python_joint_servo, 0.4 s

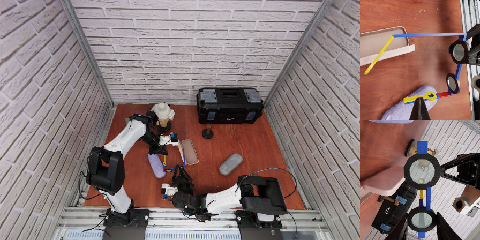R joints 86 107 45 40 72 -98, 188 63 143, 97 21 -13, 0 50 86, 37. L joints -15 97 78 -72 33 73, 265 136 153, -17 -52 -84, -98 1 19, 0. Camera -116 73 900, 62 -1 -78, 1 -100 2
right.servo_j([1.505, 1.875, 0.780, 0.697, 1.263, -1.706])
right.gripper.move(0.037)
left.servo_j([-0.263, 1.700, 1.367, -1.264, 0.577, 1.271])
left.gripper.move(0.000)

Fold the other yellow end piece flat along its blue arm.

right.servo_j([1.505, 1.871, 0.780, 0.693, 1.245, -1.703])
right.gripper.move(0.023)
left.servo_j([-0.276, 2.022, 1.839, -1.440, 0.558, 1.268])
